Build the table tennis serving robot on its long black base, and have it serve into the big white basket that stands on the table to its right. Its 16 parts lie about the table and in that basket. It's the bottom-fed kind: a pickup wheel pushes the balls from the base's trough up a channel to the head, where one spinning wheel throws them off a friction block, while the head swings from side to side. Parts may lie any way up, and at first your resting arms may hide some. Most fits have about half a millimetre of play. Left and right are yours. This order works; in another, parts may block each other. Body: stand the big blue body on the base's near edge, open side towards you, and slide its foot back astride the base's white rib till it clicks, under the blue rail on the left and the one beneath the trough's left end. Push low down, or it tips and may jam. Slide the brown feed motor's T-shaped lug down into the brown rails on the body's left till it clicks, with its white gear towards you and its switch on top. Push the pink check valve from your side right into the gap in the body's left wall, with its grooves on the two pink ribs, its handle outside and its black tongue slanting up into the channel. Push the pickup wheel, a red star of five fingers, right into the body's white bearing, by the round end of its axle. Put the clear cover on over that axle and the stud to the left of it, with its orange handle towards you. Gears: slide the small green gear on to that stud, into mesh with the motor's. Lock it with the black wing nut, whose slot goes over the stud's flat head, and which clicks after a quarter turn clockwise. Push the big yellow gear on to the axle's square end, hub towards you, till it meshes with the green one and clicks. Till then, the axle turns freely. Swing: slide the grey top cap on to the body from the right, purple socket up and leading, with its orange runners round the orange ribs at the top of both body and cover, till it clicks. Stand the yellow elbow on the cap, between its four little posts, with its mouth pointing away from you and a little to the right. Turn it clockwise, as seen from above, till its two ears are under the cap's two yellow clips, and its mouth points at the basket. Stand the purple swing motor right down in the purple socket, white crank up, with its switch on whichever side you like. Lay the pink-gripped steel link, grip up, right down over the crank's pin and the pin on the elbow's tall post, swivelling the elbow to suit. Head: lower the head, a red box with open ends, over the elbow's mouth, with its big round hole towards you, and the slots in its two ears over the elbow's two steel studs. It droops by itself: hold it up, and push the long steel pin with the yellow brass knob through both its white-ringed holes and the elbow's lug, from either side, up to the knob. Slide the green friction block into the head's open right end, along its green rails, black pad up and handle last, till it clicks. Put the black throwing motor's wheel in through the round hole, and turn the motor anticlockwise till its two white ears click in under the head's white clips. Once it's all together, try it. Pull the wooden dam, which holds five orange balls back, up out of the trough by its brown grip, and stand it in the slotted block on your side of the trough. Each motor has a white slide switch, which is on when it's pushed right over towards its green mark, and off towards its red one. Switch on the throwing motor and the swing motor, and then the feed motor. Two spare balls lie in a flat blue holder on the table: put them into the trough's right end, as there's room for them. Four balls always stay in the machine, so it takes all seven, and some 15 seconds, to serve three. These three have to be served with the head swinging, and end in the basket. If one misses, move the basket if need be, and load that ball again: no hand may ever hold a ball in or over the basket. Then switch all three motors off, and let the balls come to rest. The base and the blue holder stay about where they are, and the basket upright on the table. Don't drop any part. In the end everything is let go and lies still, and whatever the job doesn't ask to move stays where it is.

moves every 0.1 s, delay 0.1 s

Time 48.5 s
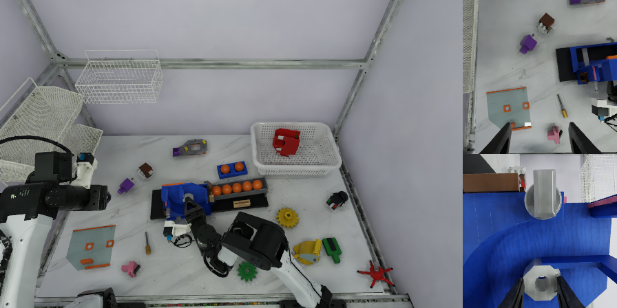C550 R457702364452499588499400499034 L406661342498587549600501503057

R498501506
R498501504
R498501504
R498501504
R498501504
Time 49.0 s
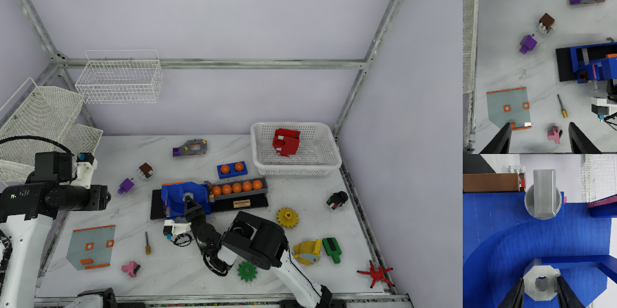C550 R457702364453500588499400499034 L406661342498587549600501503057

R498501504
R498501502
hold
R499502499
